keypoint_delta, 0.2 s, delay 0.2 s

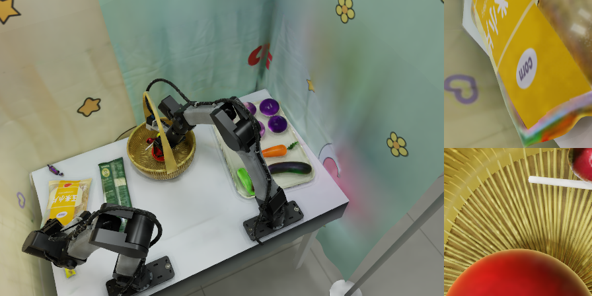R -230 1119 802, -54 84 -9, 46 38 80, 70. L -525 1083 480, -49 55 68, 45 83 -34, 60. Camera 1164, -1 81 59, 100 1 0

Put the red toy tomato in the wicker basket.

R501500501493494488504504509 L500500500500500500500500500
